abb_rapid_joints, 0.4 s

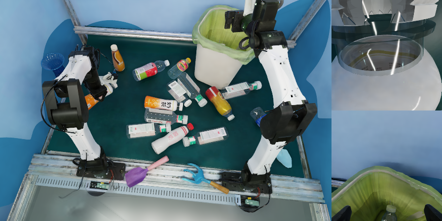R joints 12 107 115 -26 0 0, 556 -200 373, 93 17 -33, 18 -98 1, 89. L joints 10 105 80 -68 -4 54, 318 373 78, -6 7 -100, -69 -72 -1, 47. Camera -148 26 890, 46 3 -89, 8 -100 1
T_ROB_R: MoveAbsJ [11.7,107.1,114.9,-26.0,-0.3,0.0], vmax, fine, tool0;
T_ROB_R: g_MoveTo 88.9;
T_ROB_L: MoveAbsJ [9.8,104.6,80.0,-67.8,-3.8,53.7], vmax, fine, tool0;
T_ROB_L: g_MoveTo 46.8;

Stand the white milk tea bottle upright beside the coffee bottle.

T_ROB_R: g_MoveTo 90.0;
T_ROB_L: MoveAbsJ [9.7,102.7,84.1,-74.9,-3.5,53.6], vmax, fine, tool0;
T_ROB_L: g_MoveTo 31.8;
